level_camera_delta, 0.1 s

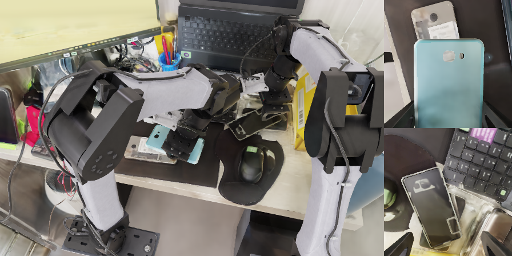R 183 629 500, -20 98 6, -17 -10 98, 88. L -37 649 388, -32 94 12, 38 1 92, 76. Camera 715, 0 83 55, 100 0 0

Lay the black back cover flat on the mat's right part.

R500509486489480492499 L492497504505501505489
